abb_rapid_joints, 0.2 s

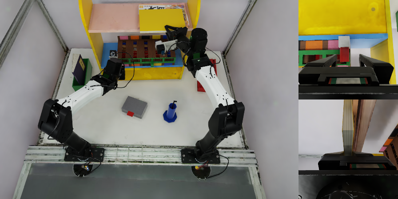R joints 16 93 88 7 -22 -90, 476 -105 427, 79 61 3, 3 0 -100, 11. L joints -28 90 65 -12 -24 -17, 422 148 206, 85 1 -53, -1 100 1, 46. Camera -198 -24 969, 49 -1 -87, 1 -100 1
T_ROB_R: MoveAbsJ [16.0,93.4,88.0,6.8,-22.4,-90.5], vmax, fine, tool0;
T_ROB_R: g_MoveTo 11.4;
T_ROB_L: MoveAbsJ [-28.2,89.8,65.3,-12.4,-24.1,-16.9], vmax, fine, tool0;
T_ROB_L: g_MoveTo 46.2;

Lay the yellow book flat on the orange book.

T_ROB_R: MoveAbsJ [15.8,93.1,86.5,6.2,-23.0,-89.8], vmax, fine, tool0;
T_ROB_R: g_MoveTo 0.0;
T_ROB_L: MoveAbsJ [-26.9,95.1,68.7,-8.2,-22.0,-15.0], vmax, fine, tool0;
T_ROB_L: g_MoveTo 46.4;
